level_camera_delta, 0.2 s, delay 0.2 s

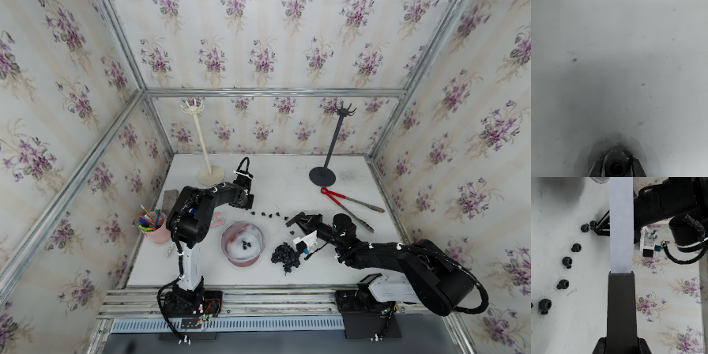R 137 748 422, -77 24 59, -18 -97 16, 17. L -87 858 570, 7 91 40, 98 1 -19, 18. Camera 874, 1 76 65, 100 -1 0

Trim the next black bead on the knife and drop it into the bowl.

R500500500500500500483 L525442469497522502493
